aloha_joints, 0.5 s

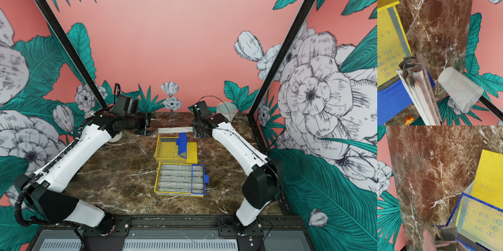R joints 28 100 94 -49 5 111, 410 -106 212, 54 19 -82, -83 -4 -56, 13. L joints -23 92 93 -49 10 -104, 387 107 275, 55 -43 -72, 77 -7 63, 61. Camera -52 -61 799, 64 -1 -77, 0 -100 1
[-0.407, 1.598, 1.632, -0.853, 0.170, -1.811, 0.63, 0.486, 1.752, 1.642, -0.855, 0.094, 1.931, 0.13]

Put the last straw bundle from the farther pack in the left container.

[-0.420, 1.572, 1.606, -0.794, 0.171, -1.889, 0.64, 0.506, 1.766, 1.672, -0.737, 0.114, 1.939, 0.10]
